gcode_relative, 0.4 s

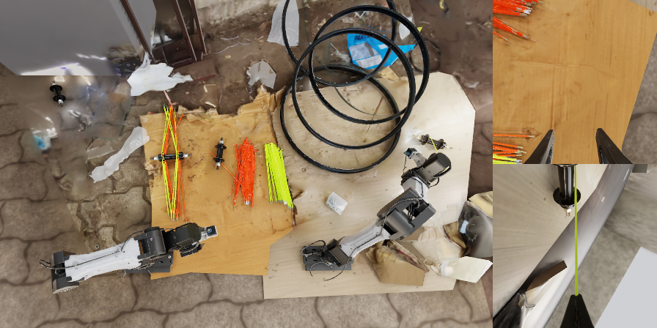R 348 -827 136, 37 -85 -38, 50 -17 85, 2. L 64 140 129, 11 -41 -90, -96 -26 0, 44. Camera 7 -10 1170, 31 -2 -95, -1 -100 2

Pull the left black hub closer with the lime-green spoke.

T1 G91 G1 X-40.6 Y27.1 Z3.3 A-0.1 B0.1 C0.2 S0.0
T2 G91 G1 X0.0 Y0.0 Z0.0 A0.0 B0.0 C0.0 S44.4
